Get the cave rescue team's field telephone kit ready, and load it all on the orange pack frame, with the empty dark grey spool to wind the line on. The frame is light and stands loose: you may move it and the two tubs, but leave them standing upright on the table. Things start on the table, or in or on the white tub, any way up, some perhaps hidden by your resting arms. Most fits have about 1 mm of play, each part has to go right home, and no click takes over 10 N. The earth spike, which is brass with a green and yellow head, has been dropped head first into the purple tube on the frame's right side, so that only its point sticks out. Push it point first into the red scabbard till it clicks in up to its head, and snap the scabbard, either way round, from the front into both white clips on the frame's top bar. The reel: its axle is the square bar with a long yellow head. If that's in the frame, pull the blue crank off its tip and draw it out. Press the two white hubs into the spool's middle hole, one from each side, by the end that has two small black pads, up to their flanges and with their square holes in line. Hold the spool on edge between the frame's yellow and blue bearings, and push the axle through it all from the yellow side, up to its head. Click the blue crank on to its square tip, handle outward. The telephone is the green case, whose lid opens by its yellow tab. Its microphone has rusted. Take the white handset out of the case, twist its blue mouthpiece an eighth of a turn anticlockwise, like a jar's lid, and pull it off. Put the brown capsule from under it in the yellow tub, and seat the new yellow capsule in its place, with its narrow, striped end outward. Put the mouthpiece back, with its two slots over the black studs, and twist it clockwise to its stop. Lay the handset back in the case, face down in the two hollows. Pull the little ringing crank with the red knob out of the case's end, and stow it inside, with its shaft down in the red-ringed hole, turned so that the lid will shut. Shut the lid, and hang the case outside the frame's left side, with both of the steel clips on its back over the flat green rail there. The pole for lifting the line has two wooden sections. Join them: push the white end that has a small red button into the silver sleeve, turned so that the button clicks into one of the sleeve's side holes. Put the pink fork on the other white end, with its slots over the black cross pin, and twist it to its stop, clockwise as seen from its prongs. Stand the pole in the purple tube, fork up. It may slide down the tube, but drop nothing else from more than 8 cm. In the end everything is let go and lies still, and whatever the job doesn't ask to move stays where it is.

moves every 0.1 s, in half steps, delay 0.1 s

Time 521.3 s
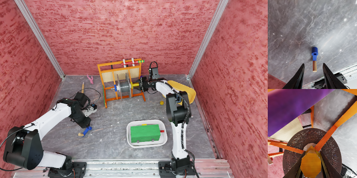C550 R499691414423554533517568429034 L424703343503600507579501438046

L503502493
L503502493
L503502493
L503502493
L503502493
L502502496
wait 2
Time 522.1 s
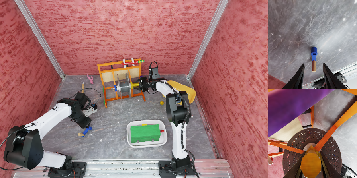C550 R499691414423554533517568429034 L424703343504600505578500438046

hold
L500518500
L500532500
L501544497
L500542496
L501538497
L500532500
